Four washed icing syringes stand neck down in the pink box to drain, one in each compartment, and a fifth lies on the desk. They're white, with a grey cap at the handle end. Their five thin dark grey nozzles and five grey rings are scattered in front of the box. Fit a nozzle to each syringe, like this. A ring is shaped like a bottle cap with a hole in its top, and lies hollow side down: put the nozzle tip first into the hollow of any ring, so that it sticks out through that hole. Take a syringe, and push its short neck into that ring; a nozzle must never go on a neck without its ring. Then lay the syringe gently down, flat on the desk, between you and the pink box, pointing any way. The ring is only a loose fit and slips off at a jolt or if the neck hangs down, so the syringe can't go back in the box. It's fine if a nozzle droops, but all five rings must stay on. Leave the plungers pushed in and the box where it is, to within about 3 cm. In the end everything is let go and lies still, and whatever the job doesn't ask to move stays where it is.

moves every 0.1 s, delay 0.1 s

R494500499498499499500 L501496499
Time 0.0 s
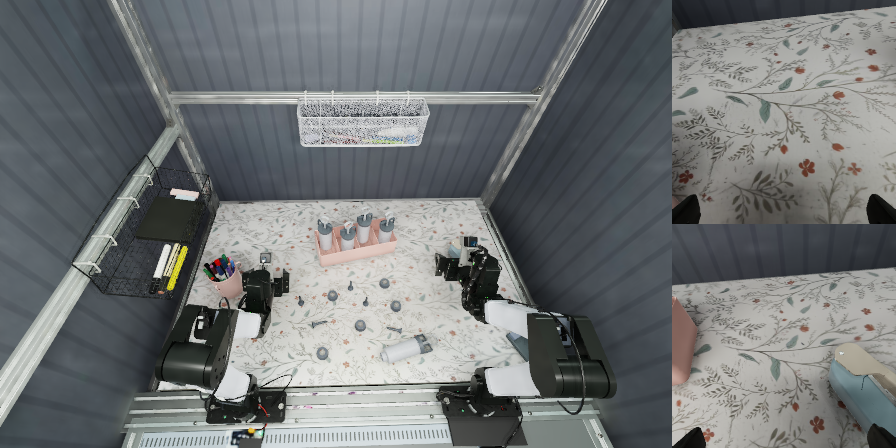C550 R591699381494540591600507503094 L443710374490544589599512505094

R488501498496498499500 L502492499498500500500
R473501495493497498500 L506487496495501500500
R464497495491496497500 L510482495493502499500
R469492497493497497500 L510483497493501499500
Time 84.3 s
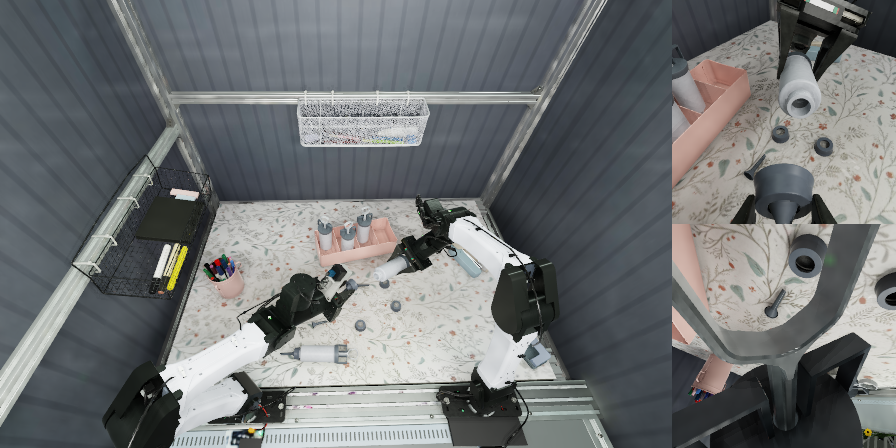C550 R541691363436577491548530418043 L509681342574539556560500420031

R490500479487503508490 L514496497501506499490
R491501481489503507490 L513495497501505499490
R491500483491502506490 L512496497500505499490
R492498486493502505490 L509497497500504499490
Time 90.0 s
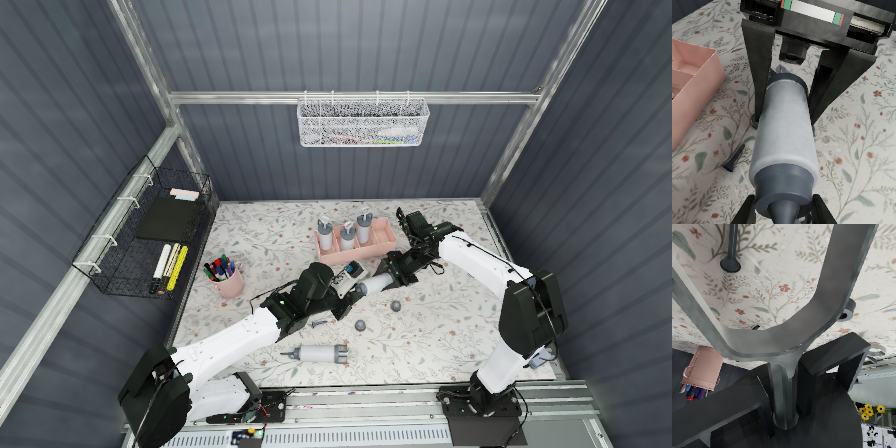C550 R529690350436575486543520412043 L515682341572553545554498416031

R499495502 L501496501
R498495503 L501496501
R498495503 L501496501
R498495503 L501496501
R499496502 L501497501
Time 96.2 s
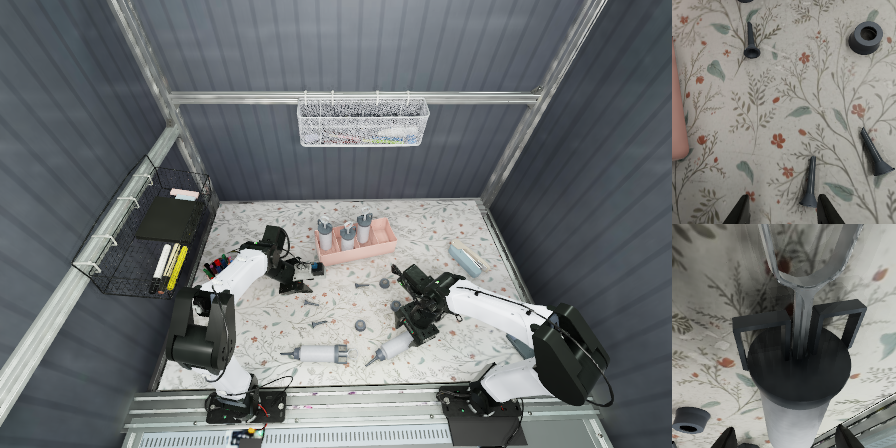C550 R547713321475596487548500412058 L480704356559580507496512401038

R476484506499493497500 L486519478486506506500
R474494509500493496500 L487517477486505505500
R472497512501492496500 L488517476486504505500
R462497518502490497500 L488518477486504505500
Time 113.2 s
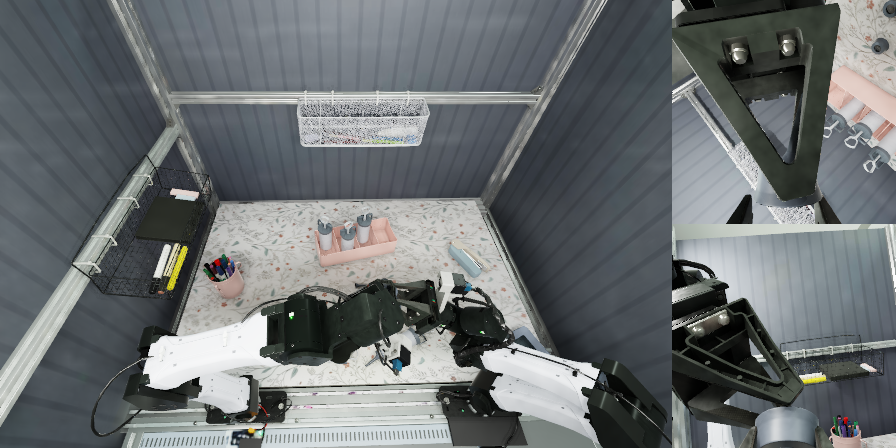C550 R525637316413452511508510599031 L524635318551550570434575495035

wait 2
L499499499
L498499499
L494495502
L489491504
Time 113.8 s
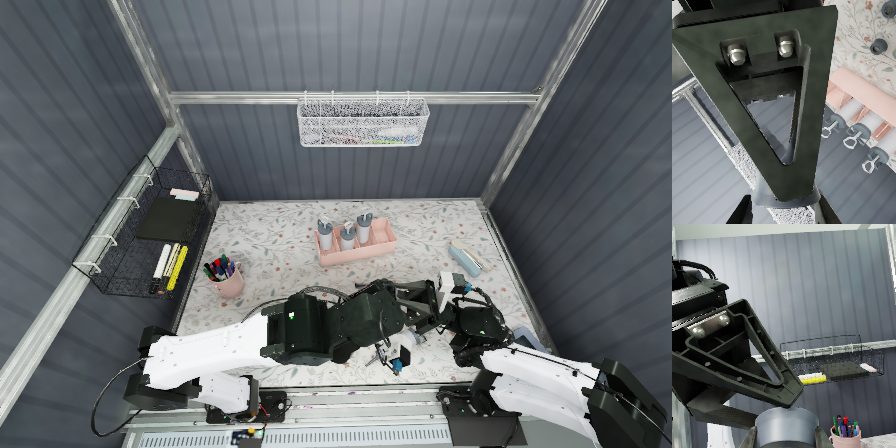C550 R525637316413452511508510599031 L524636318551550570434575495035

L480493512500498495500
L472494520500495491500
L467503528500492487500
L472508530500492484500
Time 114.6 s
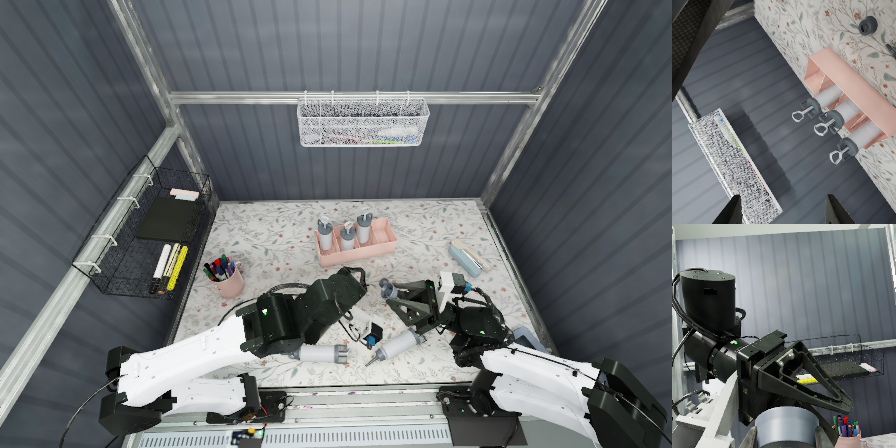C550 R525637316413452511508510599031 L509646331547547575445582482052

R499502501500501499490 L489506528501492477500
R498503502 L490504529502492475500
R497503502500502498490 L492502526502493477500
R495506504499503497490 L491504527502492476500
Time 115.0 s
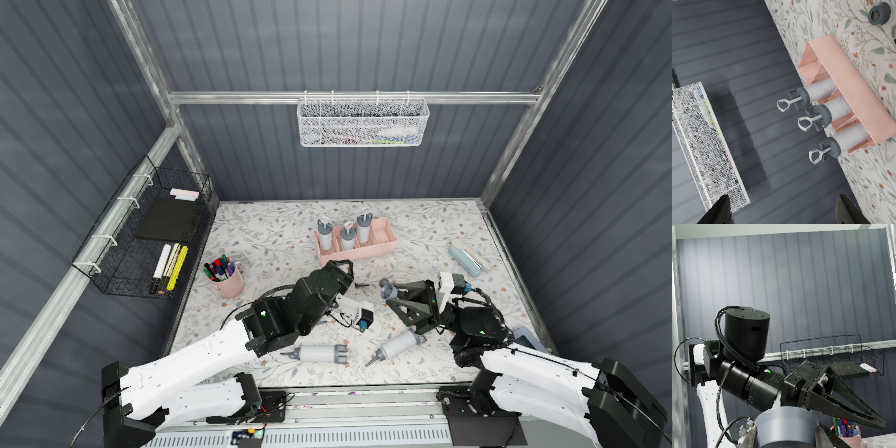C550 R525637316413452511508509599031 L503655340544542579461588475059

R493508506498505496490 L492503528502491474500
R494507507498506496490 L493501524503492477500
R494508509498507496490 L492501525503491476500
R494509510498508495490 L493502528503490474500
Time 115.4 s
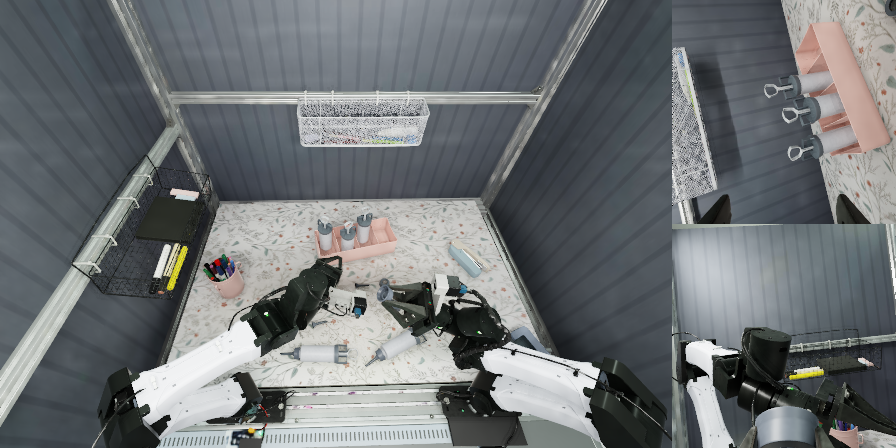C550 R523639316412455513510509599031 L499663348542537583479593469059

R495507510499507496490 L494500524503492478500
R495508510499508495490 L494505526503491478500
R495508511499508495490 L494504527503490475500
R494509510498509494490 L492508531503487472500
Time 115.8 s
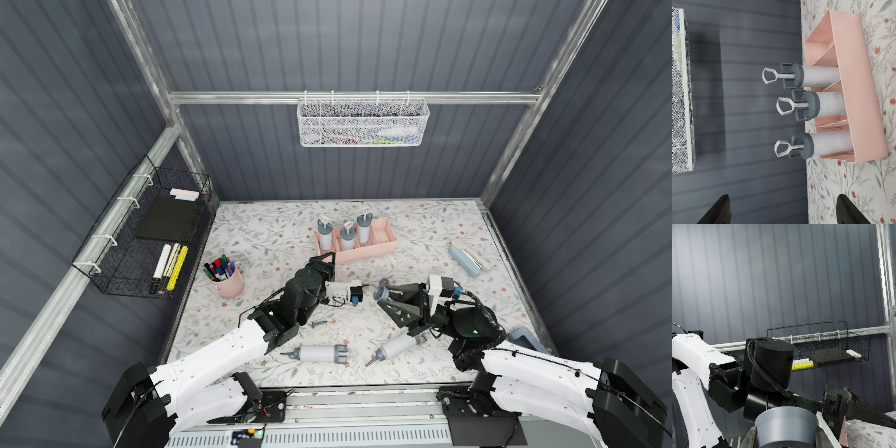C550 R522642318411459518516509598031 L497670356538531587499594467059

R494508511498509494490 L492510532502486471500
R495508512499510494490 L494506530503485470500
R496507513499510494490 L494502530504484469500
R497507513499510494490 L494501529505483469500
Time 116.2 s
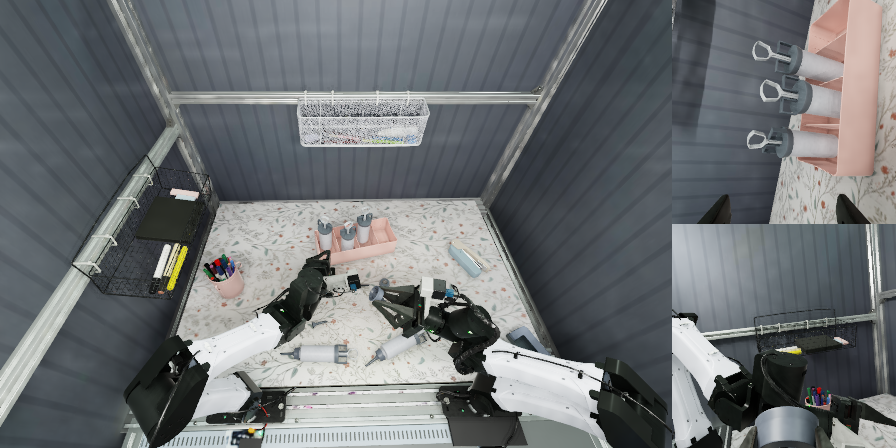C550 R520646319410465525523510597031 L495680364532528590523590464059

R498505513499510494490 L493501528505482470500
R499505513500510495490 L494501527504481470500
R500505512500510495490 L494500525504481470500
R500505512500509495490 L496498525504480470500
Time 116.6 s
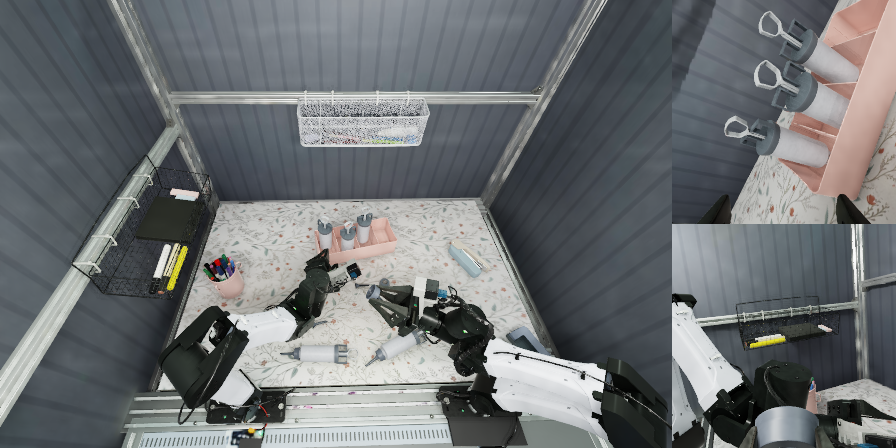C550 R519649322410471533531509594031 L495688372523525594548581467059

R501506512500509494490 L500493525505480469500
R502505512500509494490 L503491524505480469500
R503504512500509495490 L506493520504481469500
R503503511500509495490 L508496517503481470500
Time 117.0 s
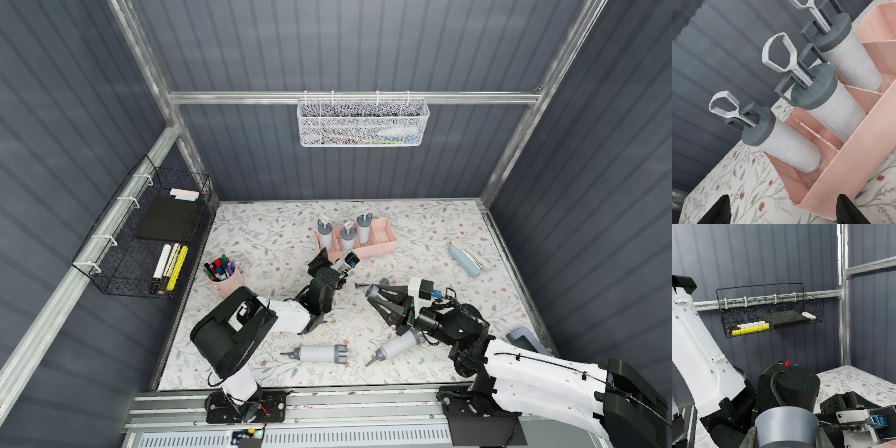C550 R519653325411477539538508592031 L495693378512523597568569475059

R504503512500509495490 L508499516502481471500
R505503512500509495490 L510501514502480472500
R506503512500509495490 L510504512500480474500
R506503512500509495490 L512506509499480475500
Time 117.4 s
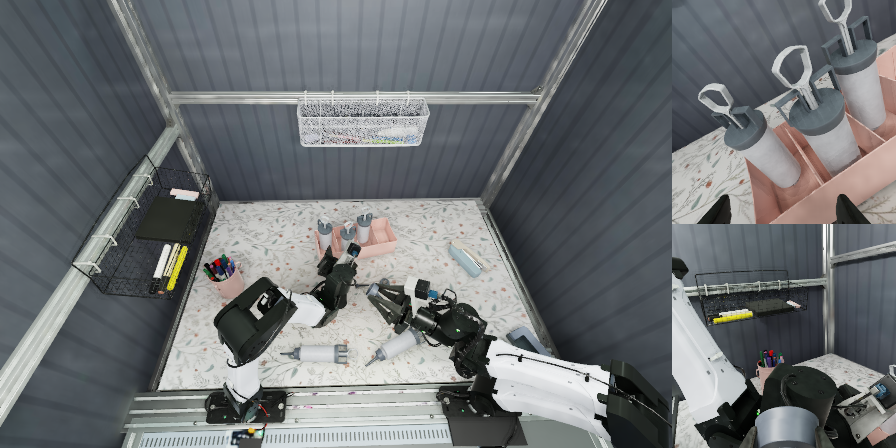C550 R520657328413484547547506588031 L501695383501521598589544490059

R507503512500509495490 L512508507498480475500
R508503512500509495490 L513510506497481476500
R509502513500508495490 L513512504496481477500
R509501512501508496490 L509516505496483482500
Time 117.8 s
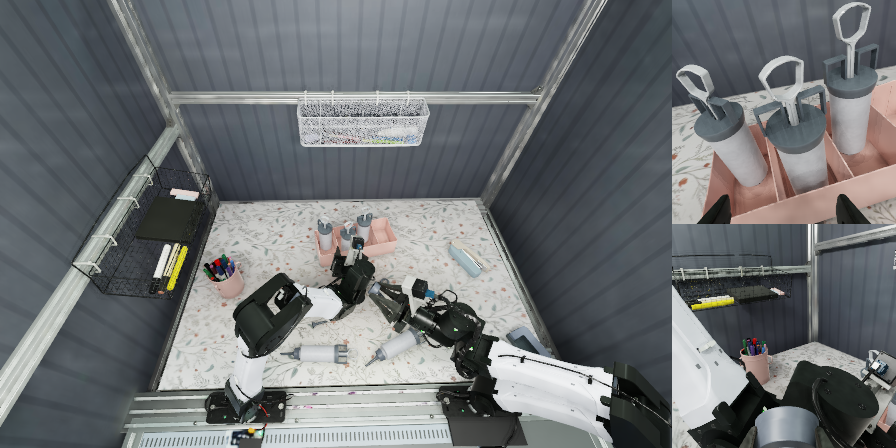C550 R521661330416491553553504584031 L508696386491524597598519504059

R508500511501507497490 L504518506497485487500
R508499510501506498490 L499519506497488491500
R507497509501505499490 L496515505498491495500
R506496507501504499490 L495510505499493498500
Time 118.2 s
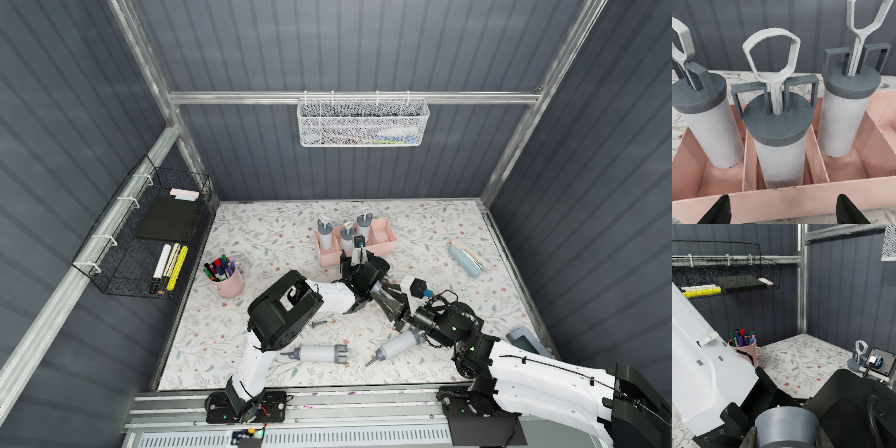C550 R523663332418494557558502582031 L512701387484529594599504515059

R505495506501504500490 L495506506500495499500
R505495506501503500490 L495506508500496500500
R505494506501503500490 L495506508500496501500
R505494505501503500490 L497506508500497501500
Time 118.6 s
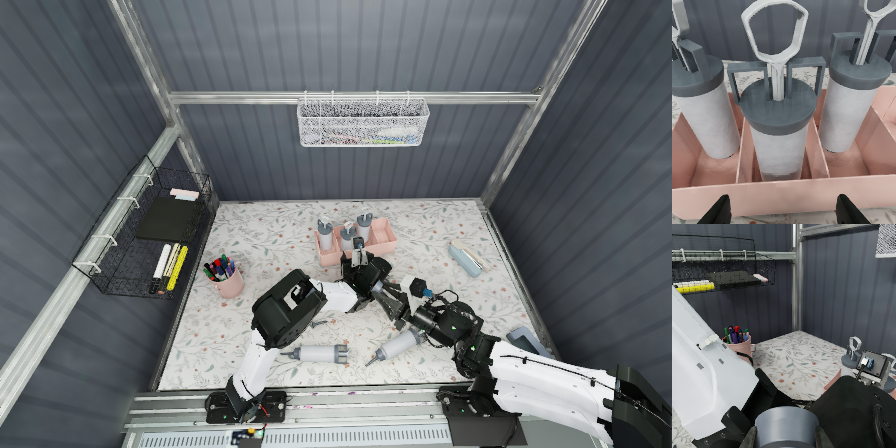C550 R524664333420496559559501581031 L513704388483531594598501517059

R504494504 L496505509500497501500
R503493504 L495503508501497501500
R503492504 L495500507501497501500
R503492504 L495499506
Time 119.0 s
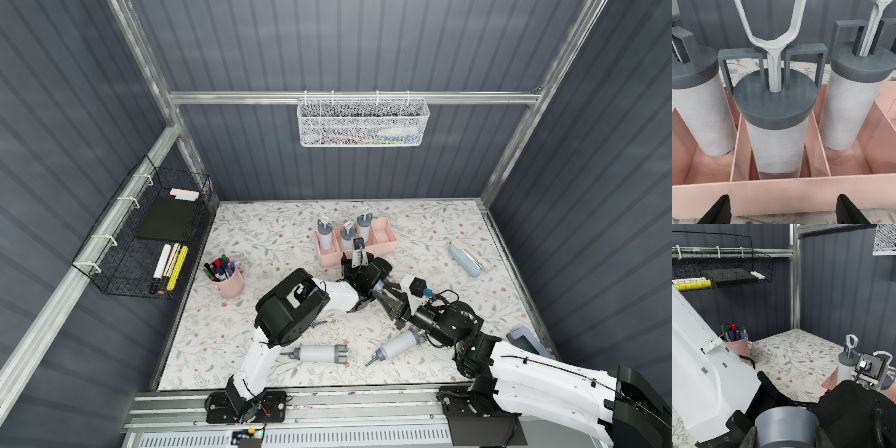C550 R524664334420497560560500580031 L513706389482531593598501518059

R503492504 L496497506
R502492503 L496497506
R502492502 L496497506
R501493501 L496498505
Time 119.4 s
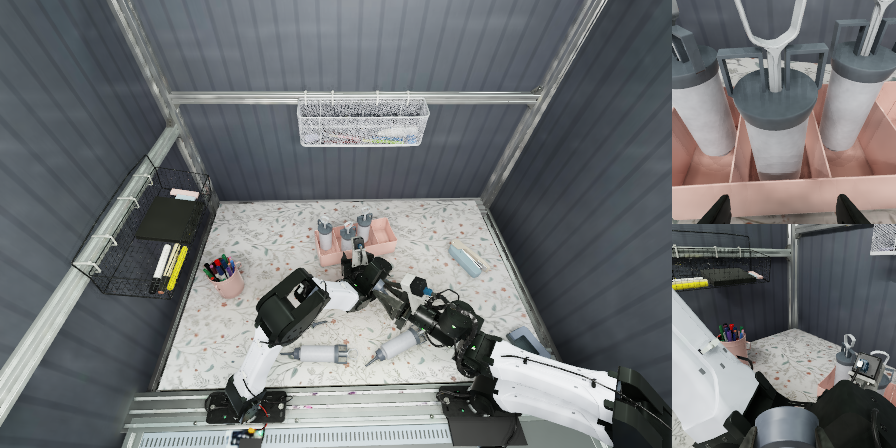C550 R524664334421497561561500579031 L513706389482531593598501519059

R501495501 L496499503
R500498501 L497499501
hold
hold
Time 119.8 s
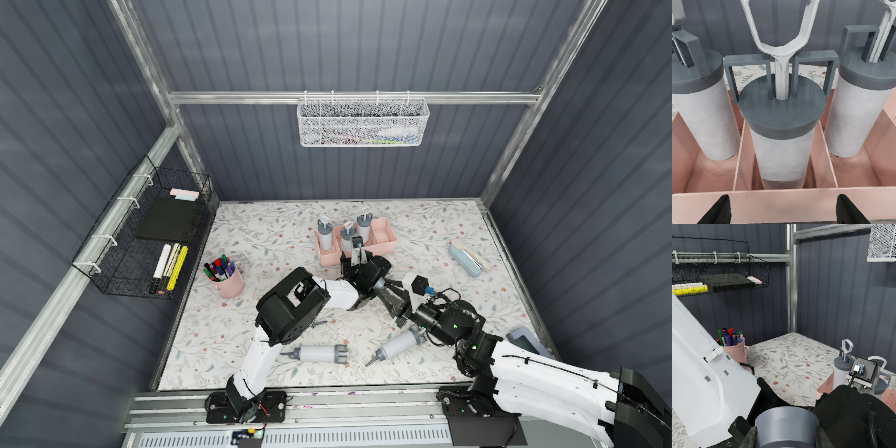C550 R525662335421495561561500579031 L512706390480530593598501520059

hold
hold
L500500503
L499500507
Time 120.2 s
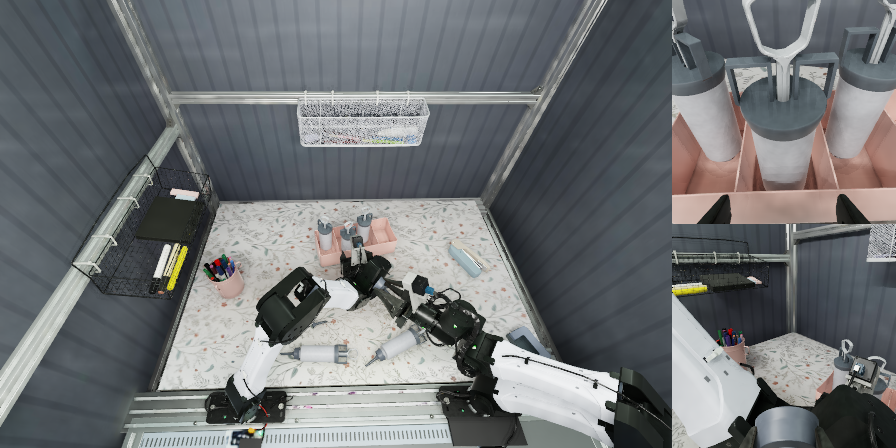C550 R525662335421495561561500579031 L512705390480530593598501521059

L497501515
L495501522
L496502526
L498502527499503500500
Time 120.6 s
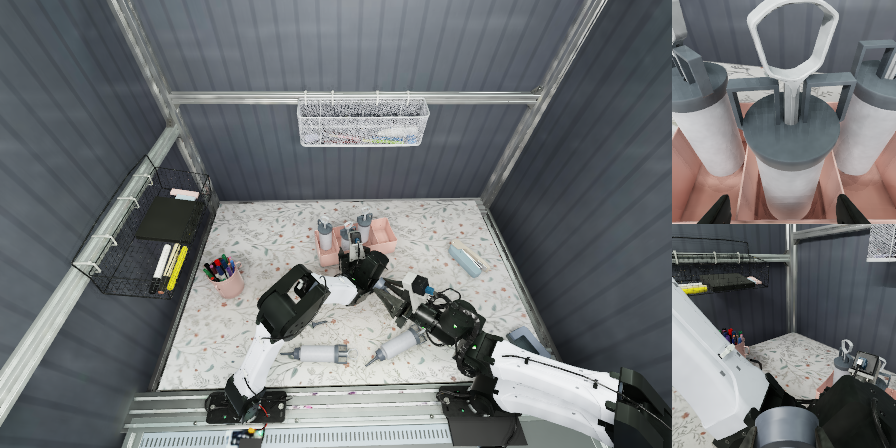C550 R525662335421495561561500579031 L510705394478529593597502523059

L501503521499504500500
L503503516498504499500
L505503509498504499500
L506502506499504499500
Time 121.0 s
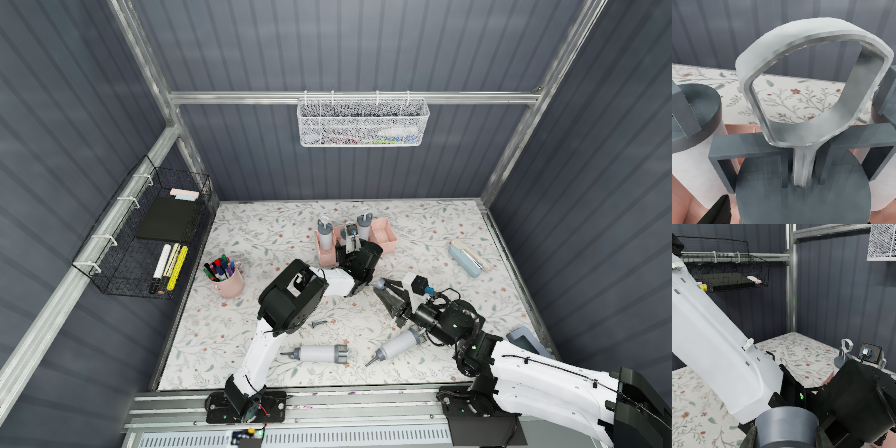C550 R525663335421496561561500579031 L507705402477529593597502524059

L506504502498504500500
L505505501498503500500
L505504501498503499500
L505503501498503499500
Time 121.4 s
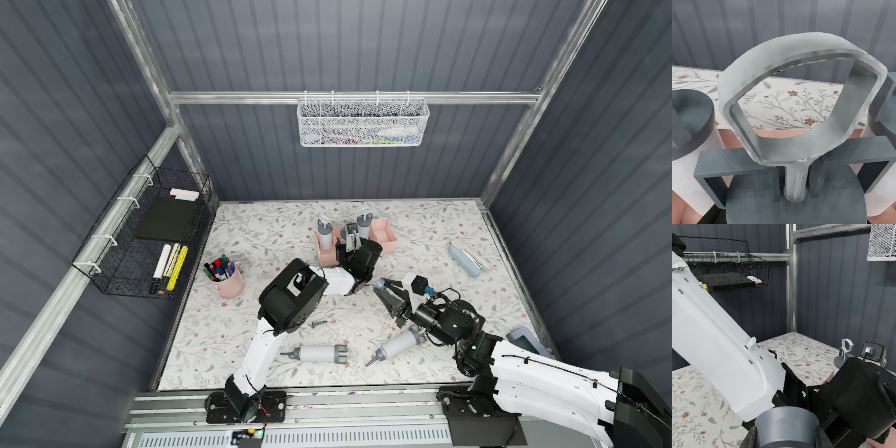C550 R525663335421496561561500579031 L508705403478529593597502523059

L504504500498503499468
L503504500498502500468
L502503500499501500483
L501503500499501500485
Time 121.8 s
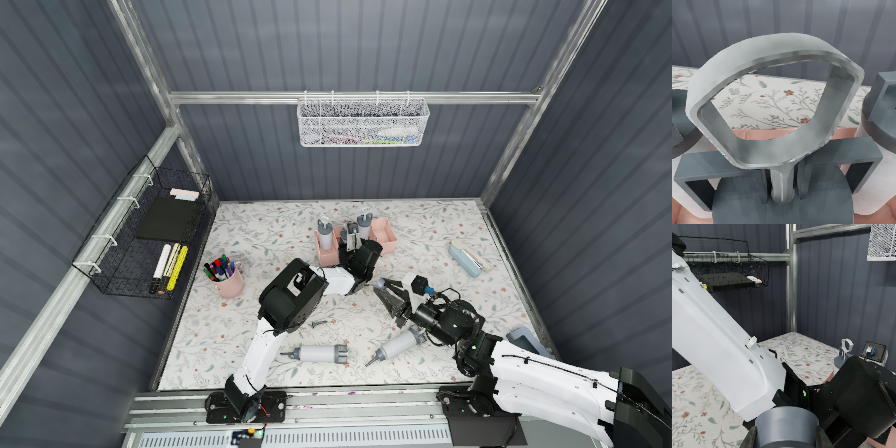C550 R525663335421496561561500579031 L508705403479530593598501521043

L501503499499501500485
L501503499499501500485
L501497499
L500491499
L500476499
L500462499
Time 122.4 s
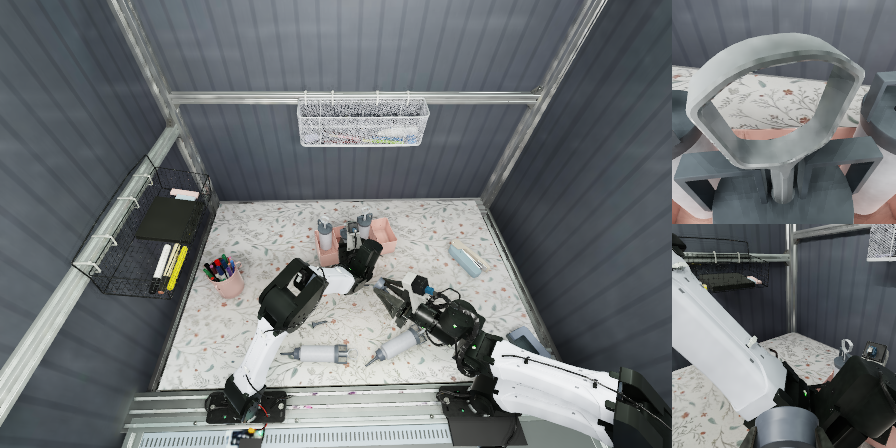C550 R525662335421495561561500579031 L509705404480530593598502521043

L500460498
L499446498503499498490
L499435498504499497490
L499430498505499496490
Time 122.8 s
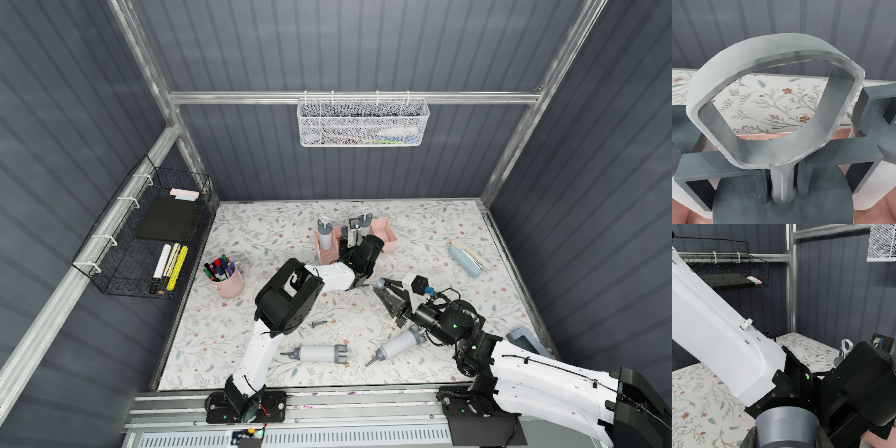C550 R525662335421495561561500579031 L509701403480534592598506519043

R500502500499500499490 L498430494502498493490
R499503501 L496435489499497491490
R498505502498499497490 L494452483493496488490
R497508502497499496490 L491467479489495485490
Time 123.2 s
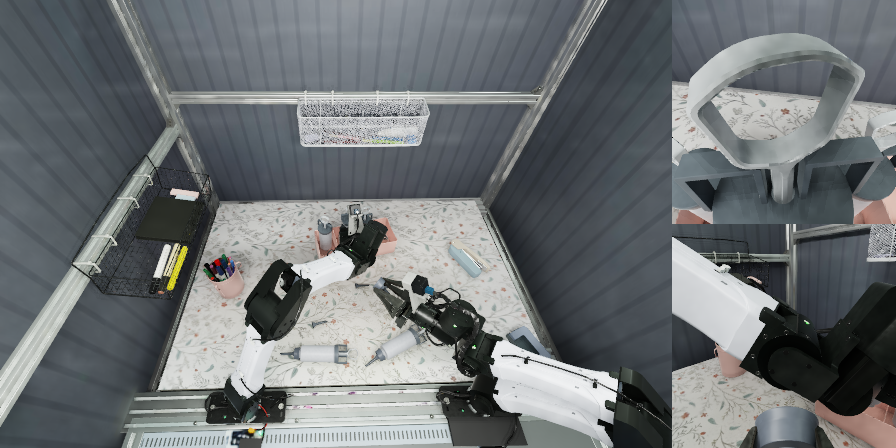C550 R525663335421496561561500579031 L510686403481536591598501520043

R497509502496499495490 L488482475485494483490
R496513501496498494490 L487491473482494481490
R496516501495497493490 L485493472481493480490
R496517502495497492490 L484491473482492479490
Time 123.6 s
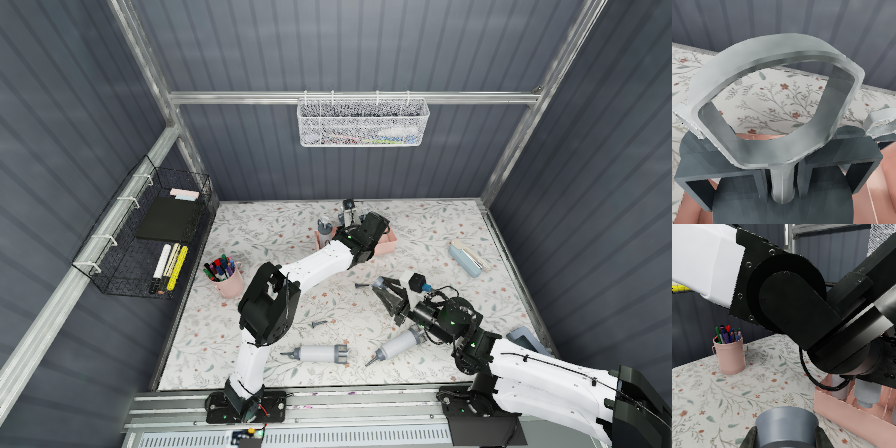C550 R524663336421498562562500579031 L508684398484554583597491524043

R495516501495497492490 L485487473483492478490
R495515500495496493490 L487486473483492478490
R495516499495496493490 L489485473483493478490
R495517499494496493490 L490485474483493478490
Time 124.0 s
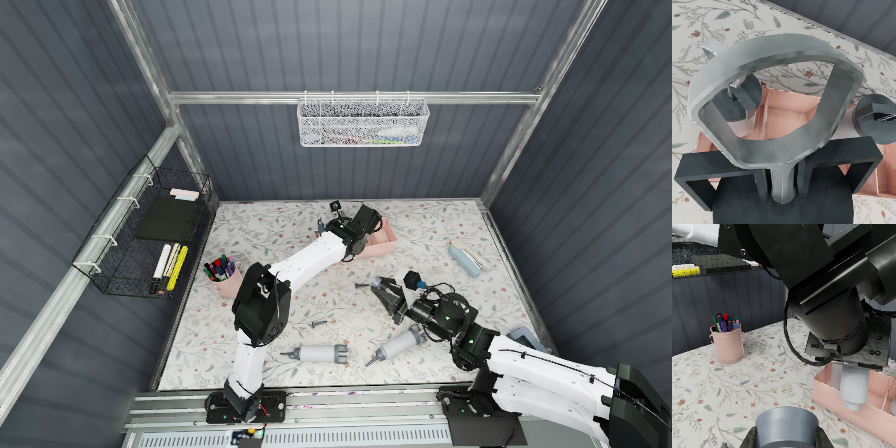C550 R523666337421505561561499579031 L505687391491573568592480534043

R495517499494496493490 L490486473483493478490
R495516499494496493490 L491486473483493478490
R495516499495496493490 L492485473483494478490
R495516499495496493490 L493484474483494478490
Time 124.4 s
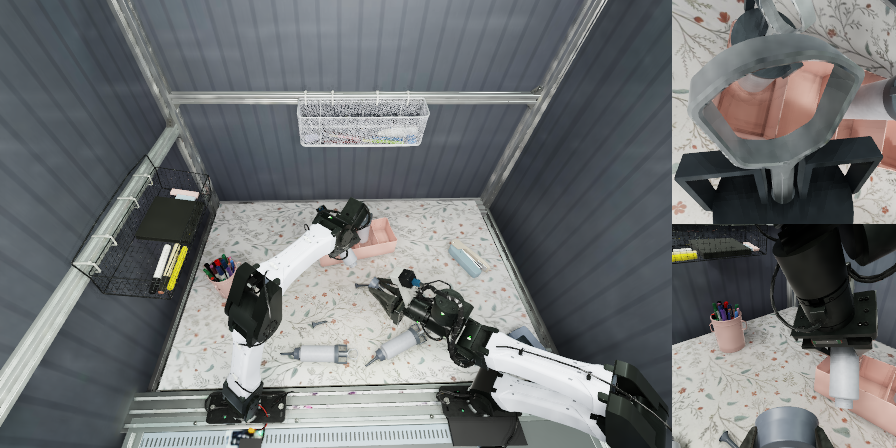C550 R522669338420511560560500580031 L501689385501587550584472546043

R496516499495496493490 L494484474483494478490
R496516499494496493490 L495484474484494478490
R496515499494496493490 L496484473484495478490
R495515498494496493490 L496485472483495478490
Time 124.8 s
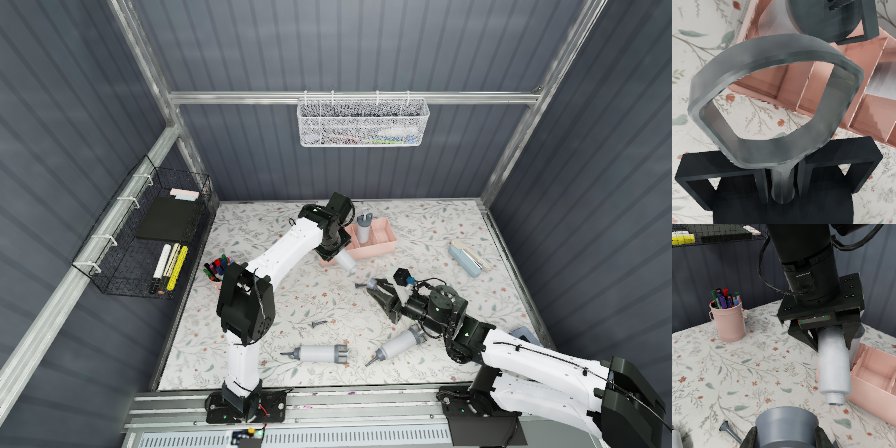C550 R521671339420517558559499581031 L499690379516593532574467558043

R496516498494496493490 L495489470482495479490
R496517498494496493490 L495493469481496480490
R497517499494496493490 L495494468481496480490
R496517499495496493490 L496493468481496479490
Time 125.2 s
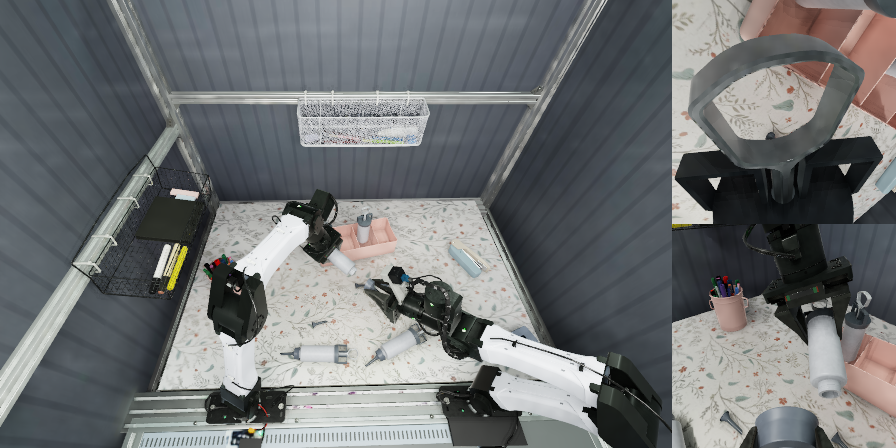C550 R520674340420523556558500582031 L496690374533593516564465569043

R496516498495496493490 L496491468481496479490
R496516497494496493490 L497489469481496479490
R497515498494496493490 L498489469481496479490
R497515498494496493490 L498489468481496478490
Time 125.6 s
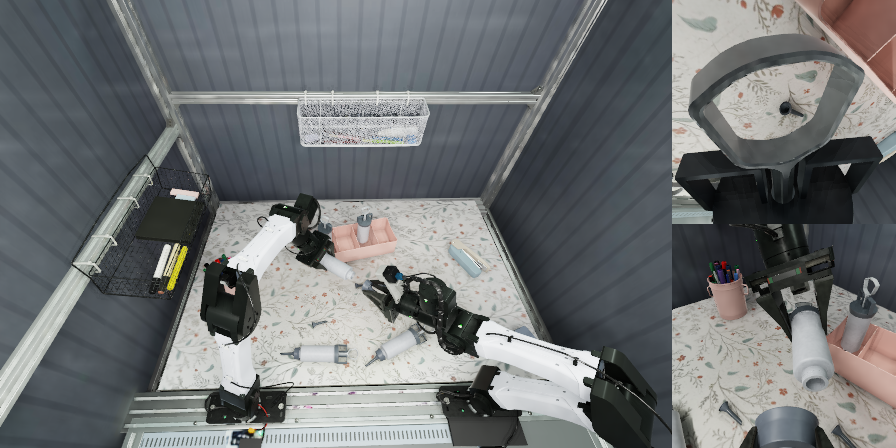C550 R519677340421529554556499583031 L494692368550587500553469579043

R497516498494496493490 L501490468482497480490
R498515497494496494490 L505489470485498482490
R498514496495496495490 L507488474489499485490
R499512496496496496490 L509488477492499489490
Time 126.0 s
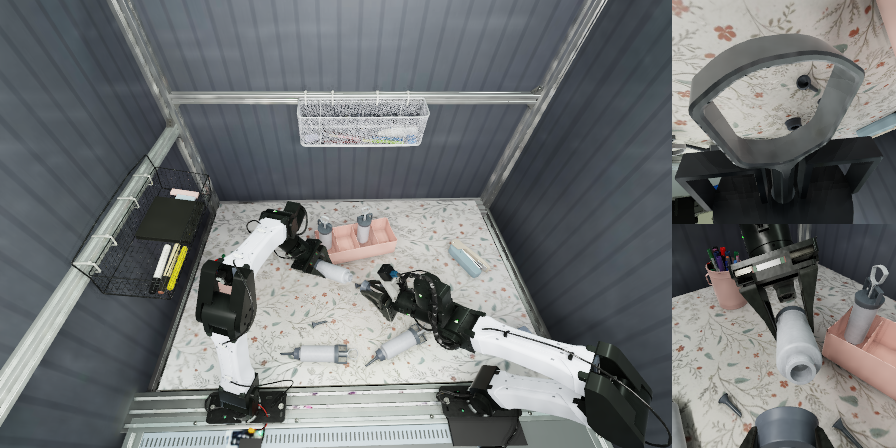C550 R518679341422534552555499583031 L493694362564576489544476586043

R499510496496497496490 L508488481495499492490
R499509496496497496490 L507488484497499494490
R499508497497497497490 L508489485498499494490
R499509496497497497490 L508490485498499495490
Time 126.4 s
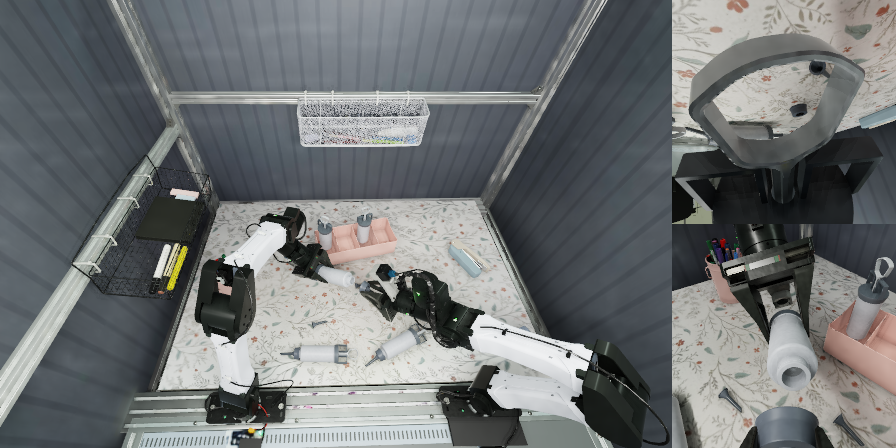C550 R518680341422536551554499584031 L494694359569571485542479588043

R500509496496497497490 L506490487499499496490
R500508496497497498490 L505488489500500496490
R500506496497498498490 L505487490500500497490
R499506496497498498490 L504487490
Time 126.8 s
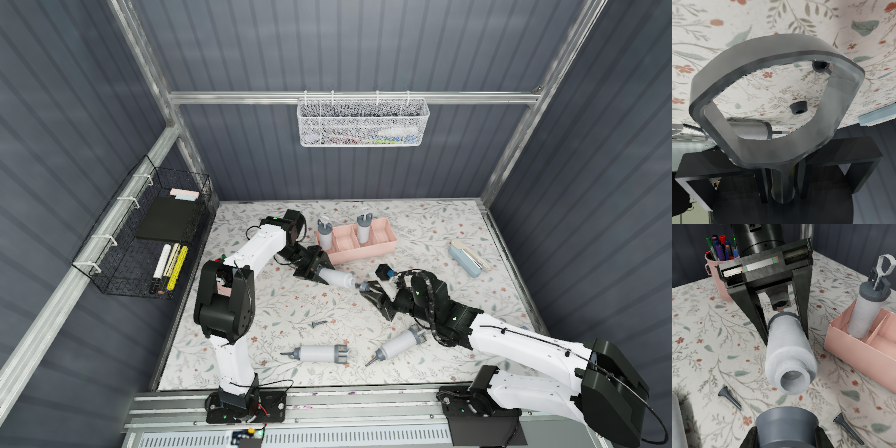C550 R518681341422538550554499584031 L495695358570570484541479589043

R500506496497498498490 L503488490
R499504497 L503488490
R500502498 L503489491
L502494493
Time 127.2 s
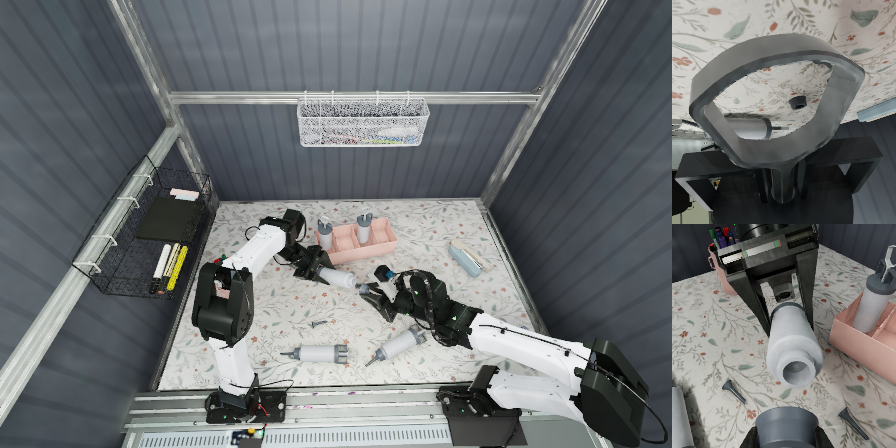C550 R518682340422540548553500585031 L495693357571569485540478589043

L501499495
L499502497
L499502499
hold
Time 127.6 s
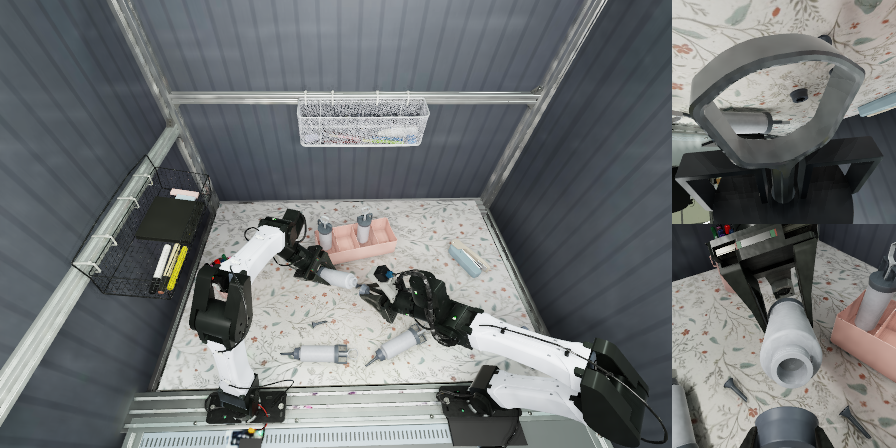C550 R518682340422541547552501585031 L496691356572568485540478589043

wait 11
L502502499
L503503498
L507505495
L510506492
L513503491
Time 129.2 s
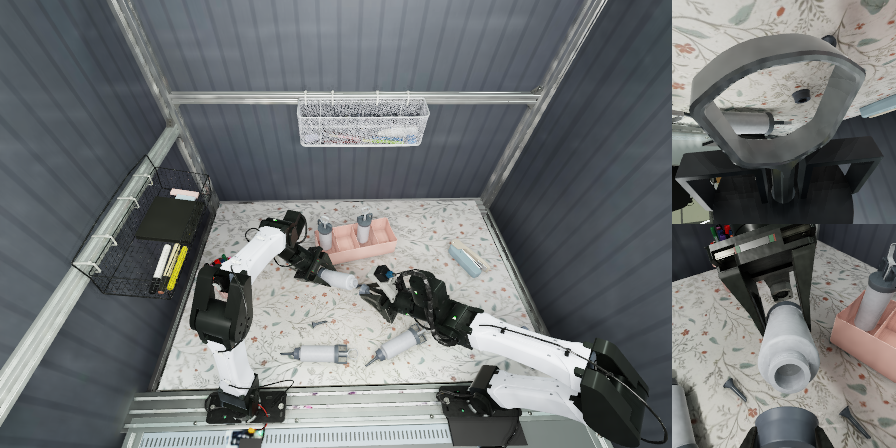C550 R518682340422541547552501585031 L497693354571568483540479589043

L513498492
L512493495504499499490
L510490496504499499490
L507490499504499499490
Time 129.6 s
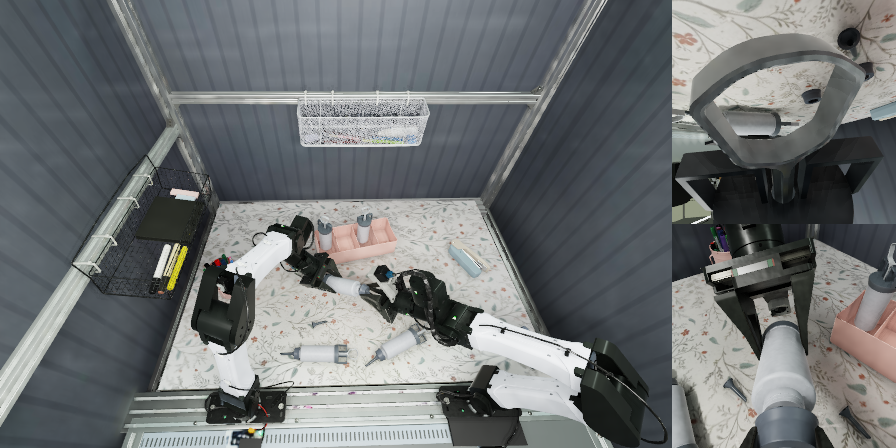C550 R518682340422541547552501585031 L500695351571568481541481589043

L506491499504499499490
L504494499503499499490
L505495498503500499490
L505495498504500499490
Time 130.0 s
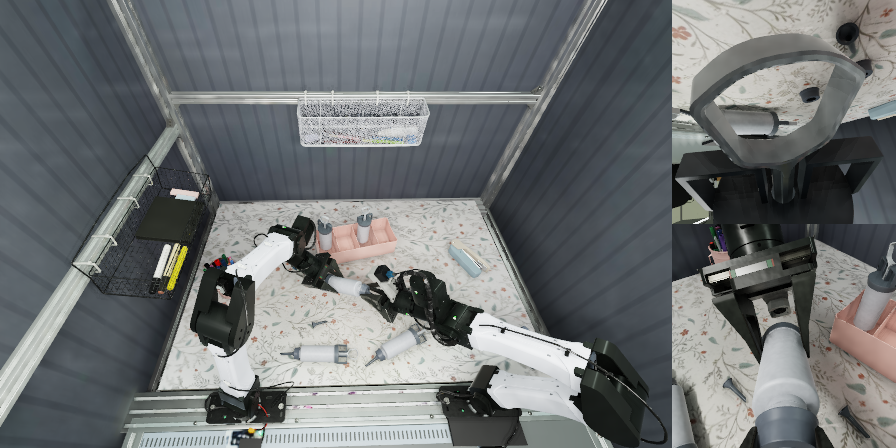C550 R518682340422541548552501585031 L502694351571568482541481589043

L505496497504500499490
L506497497503500499490
R499498500 L506497497503500499490
R499498500 L507497496503501500490
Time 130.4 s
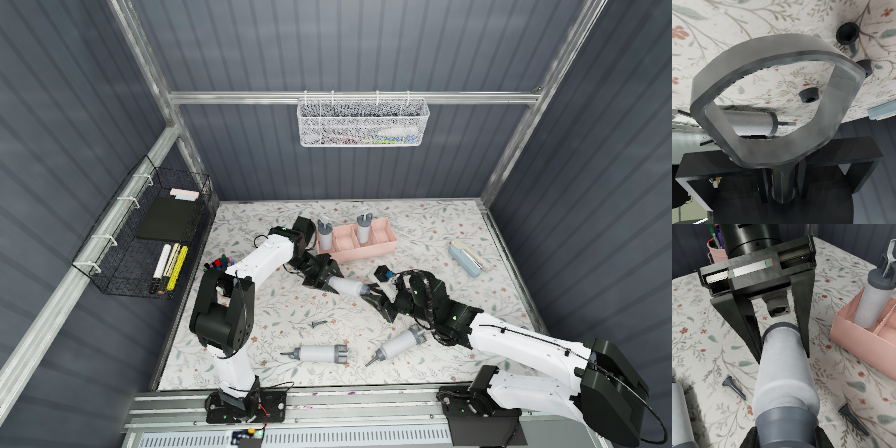C550 R518683340422542548553501585031 L502695351571568483540481590043

R498497500500500500490 L507496495504501500490
R498497500499500498490 L508493495504501501490
R499496501498500496490 L508491495505501502490
R498495501497500495490 L509488495506502503490
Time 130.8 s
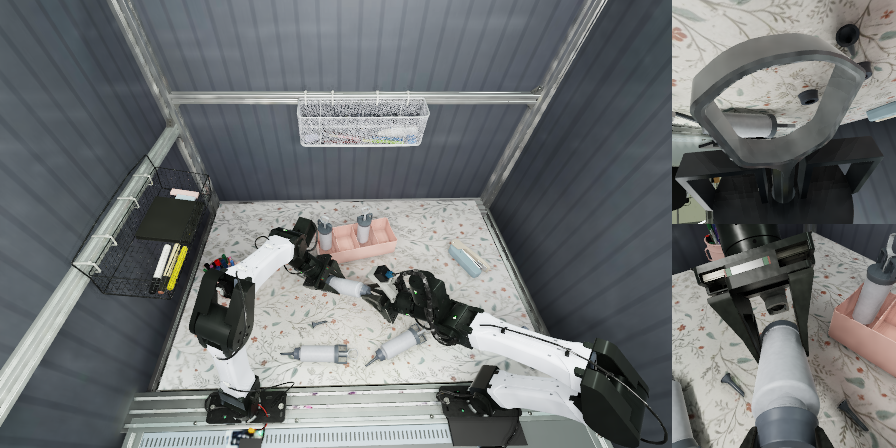C550 R519683340424544548553501585031 L503695351571569484539480590043

R498495501497499494490 L509487495506502503490
R497496501497500494490 L509487495506503503490
R497496501498500495490 L509486495506503503490
R496496502499500497490 L507488496505502502490
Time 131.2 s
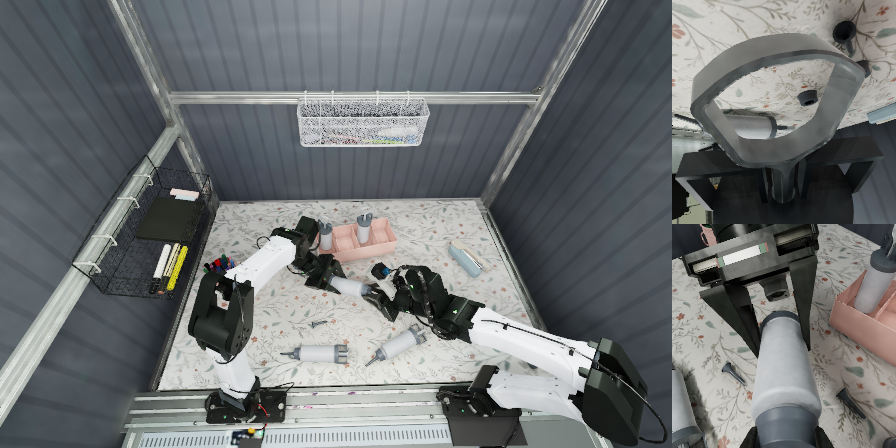C550 R519683340427551545553501585031 L504694350569571486540479589043

R496495501 L505489496504502502490
R496496501 L501492498503501501490
R496496501 L500493499503501501490
R496496501 L499494500503501500490
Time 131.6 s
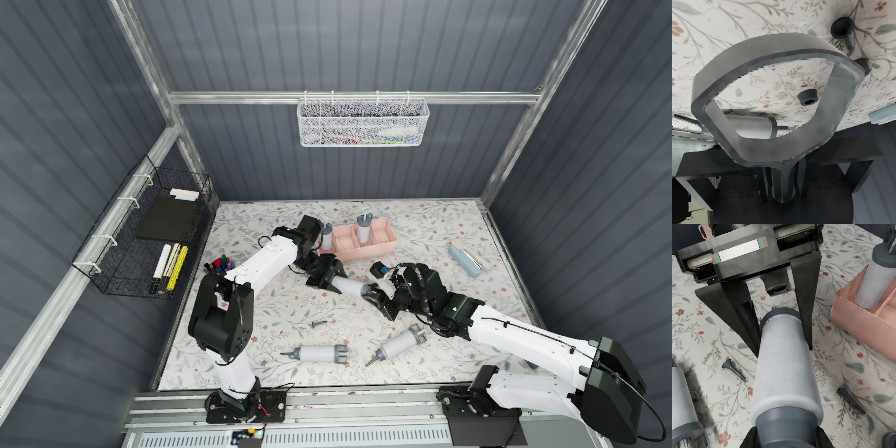C550 R519683340428553544553501585031 L504694350568572486541479589043

R496496501 L499494500503501500490
R497496501 L499493500503501500490
R498496501 L500493500503502500490
R499496501 L501493500503502500490
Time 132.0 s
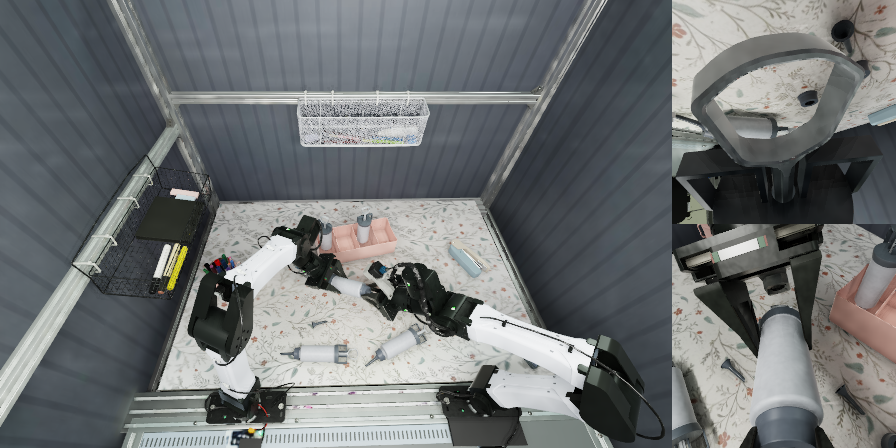C550 R518683340428554545553501585031 L504694350567573486541479589043

R499496501 L501493500503502500490
R499497501 L501494499503502500490
R499498501 L501495499503501500490
R499498501 L501496499
